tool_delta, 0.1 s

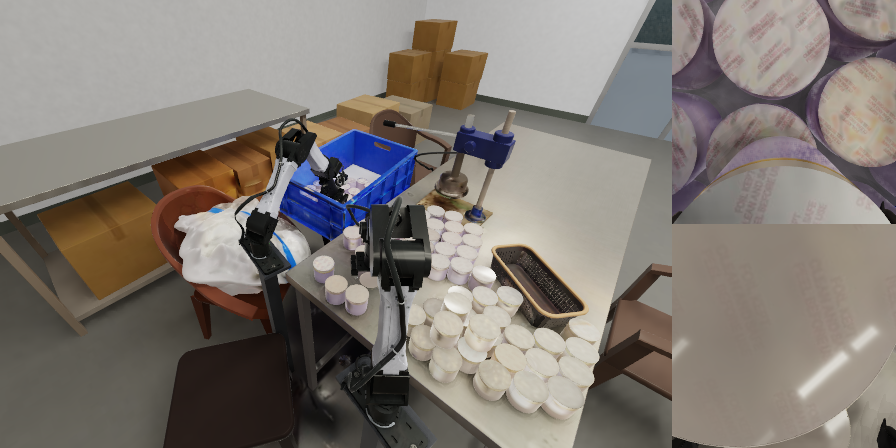R 106 708 634, 0 97 25, 100 0 2, 84. L 0 812 1190, 25 91 34, 81 -1 -59, 87. Camera 732, 0 62 78, 100 0 0

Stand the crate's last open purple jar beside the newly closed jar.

R501499501500500500501 L509498500500503500501
